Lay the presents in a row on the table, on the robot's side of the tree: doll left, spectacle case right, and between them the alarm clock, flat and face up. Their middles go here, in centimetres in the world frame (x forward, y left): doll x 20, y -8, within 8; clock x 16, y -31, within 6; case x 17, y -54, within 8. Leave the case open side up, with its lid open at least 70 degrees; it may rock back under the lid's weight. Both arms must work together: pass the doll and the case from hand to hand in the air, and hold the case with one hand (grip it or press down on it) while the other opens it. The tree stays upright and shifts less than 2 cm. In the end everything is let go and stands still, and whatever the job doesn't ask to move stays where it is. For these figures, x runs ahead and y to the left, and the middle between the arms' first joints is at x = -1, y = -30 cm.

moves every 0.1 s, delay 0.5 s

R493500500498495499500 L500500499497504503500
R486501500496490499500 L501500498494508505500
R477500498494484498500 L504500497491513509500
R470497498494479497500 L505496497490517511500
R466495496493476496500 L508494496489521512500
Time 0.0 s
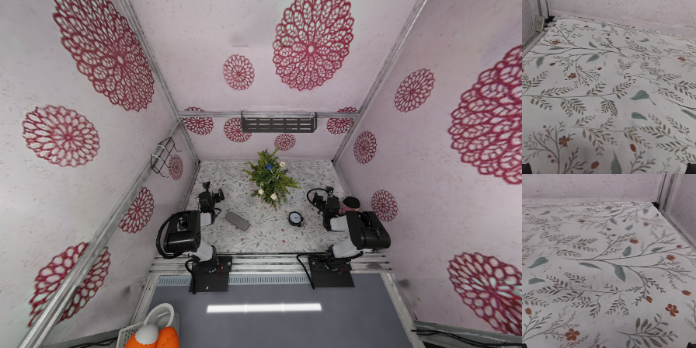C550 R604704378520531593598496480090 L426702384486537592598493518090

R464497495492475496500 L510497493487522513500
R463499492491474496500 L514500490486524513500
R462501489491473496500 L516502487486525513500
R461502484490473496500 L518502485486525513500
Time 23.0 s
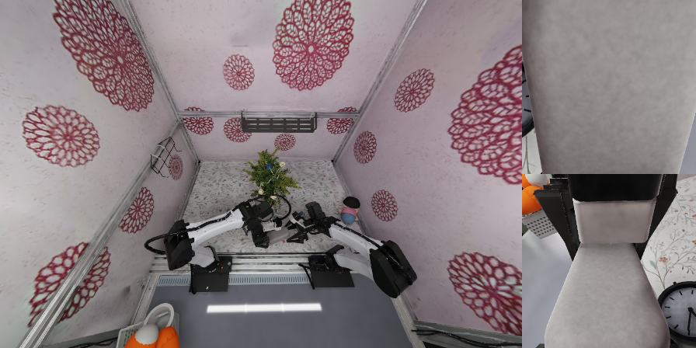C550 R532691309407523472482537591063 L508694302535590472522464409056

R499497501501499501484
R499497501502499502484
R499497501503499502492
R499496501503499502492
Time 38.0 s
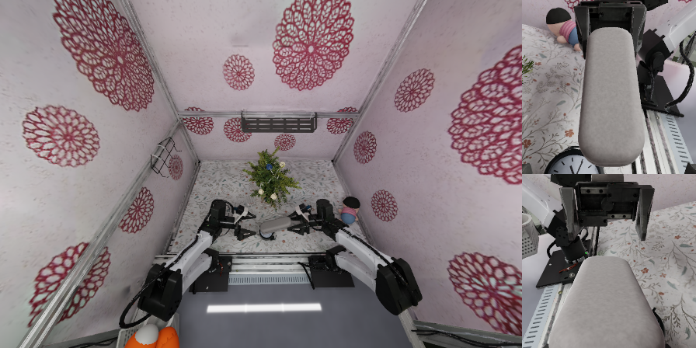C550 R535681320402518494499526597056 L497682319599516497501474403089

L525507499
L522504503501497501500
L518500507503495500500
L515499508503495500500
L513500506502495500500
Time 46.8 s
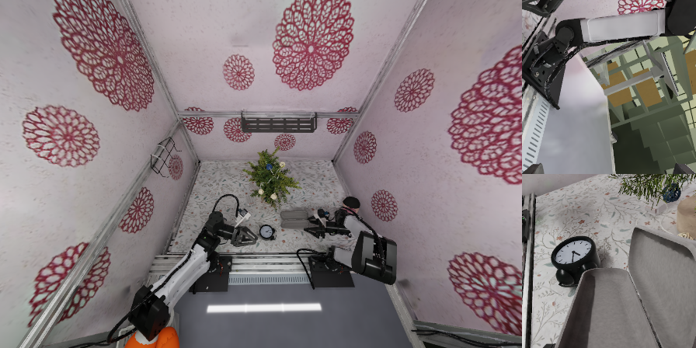C550 R566699326409532527536527589056 L498672298596504473491411456075

R518507499495510507490
R510514497497507507490
R503520495497504507490
R498523495498502506490
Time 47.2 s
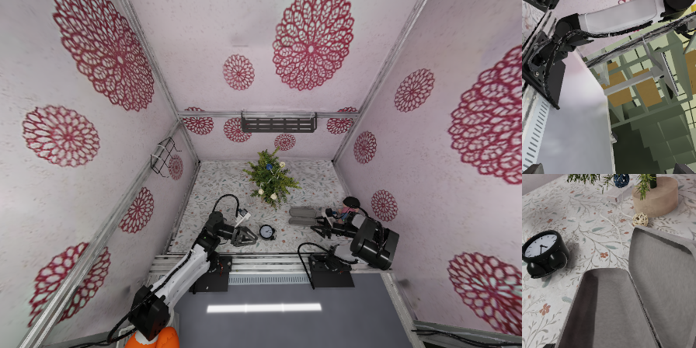C550 R577701329415534541551531580056 L498672298596504473491411456075

R494522496499500504490
R494522496
R495518496
R497513496
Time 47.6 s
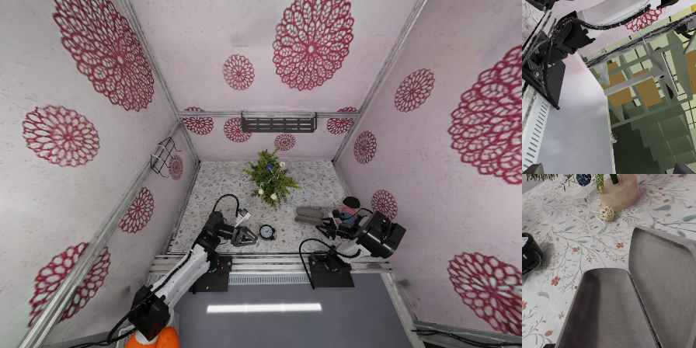C550 R584707329419533549559535573056 L498672298596504473491411456075

R498508496500498498490
R497505496
R496504496499498499534
R496504496499498499534
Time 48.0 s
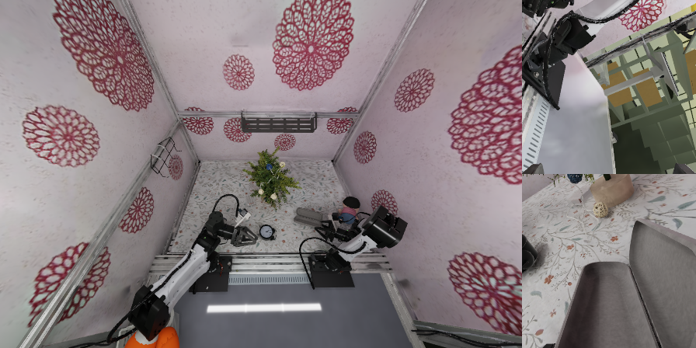C550 R583713329418528550558539572056 L498672298596504473491411456075

R496501496498499502522
R494496496497500505500
R495494496497501505500
R495494497497501504500
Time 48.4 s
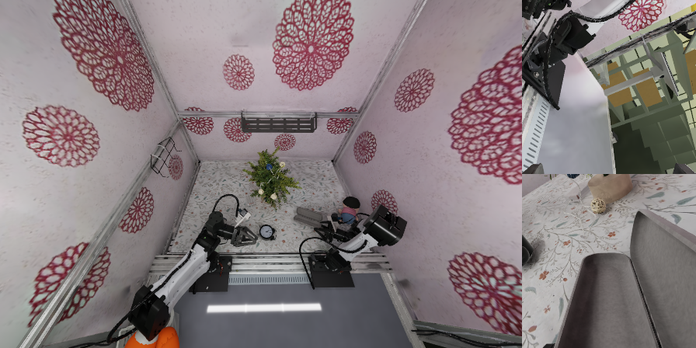C550 R584715329419530550559535573067 L498672298596504473491411456075

R504487494496504501500
R514482491495508497500
R521478488494511494500
R522477486492510493500
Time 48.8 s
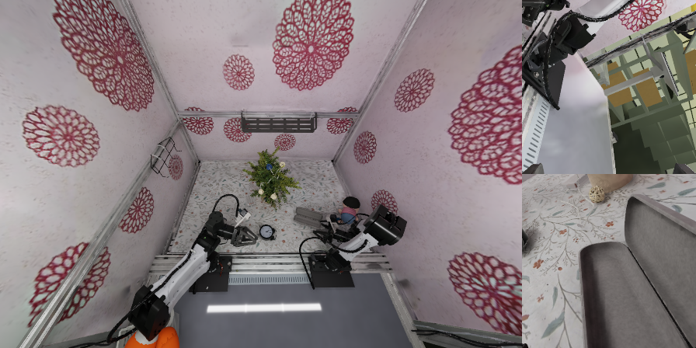C550 R583716329419532549558534574088 L498672298596504473491411456075

R516482491490509494500
R513487497488508495500
R514488503487513496500
R519488507487518497500
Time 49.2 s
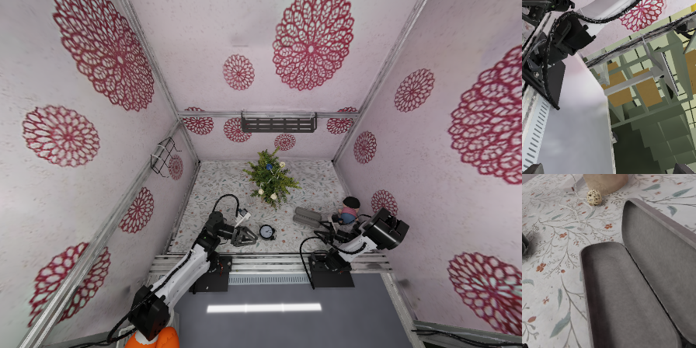C550 R587712327425536555565534568088 L498672298596504473491411456075

R524486510488523497500
R527486511490526497500
R530486512491527497500
R533486512492528497500
